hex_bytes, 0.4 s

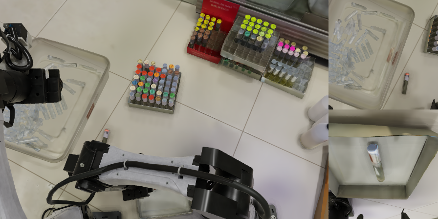R -37 744 121, 40 91 9, -17 -2 99, 33. L -273 534 285, -1 87 49, 100 -1 3, 92. Camera 845, 0 92 39, 100 0 0

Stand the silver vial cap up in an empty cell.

85F7EF87E8028017F8A7F800800800800800800000
